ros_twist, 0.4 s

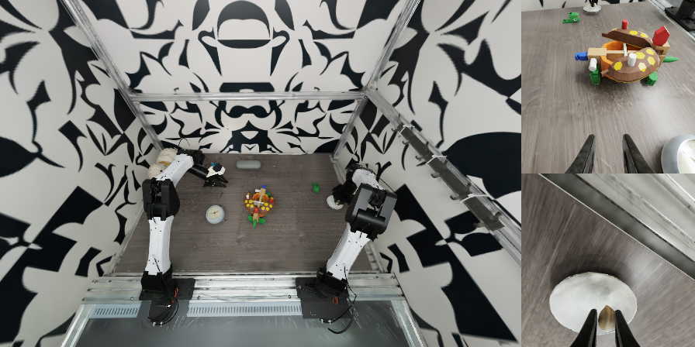R 365 -474 35, -1 1 -100, -84 -54 0, 16. L 429 118 120, -20 -83 -52, -97 22 1, 24. Camera -54 -57 801, 63 -1 -78, -1 -100 1

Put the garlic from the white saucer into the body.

right_twist: {linear: {x: 0.060, y: 0.125, z: 0.043}, angular: {x: -0.01, y: 0.00, z: 0.06}}
right_gripper: {position: 0.000}
left_twist: {linear: {x: 0.000, y: 0.000, z: 0.000}, angular: {x: 0.00, y: 0.00, z: 0.00}}
left_gripper: {position: 0.024}
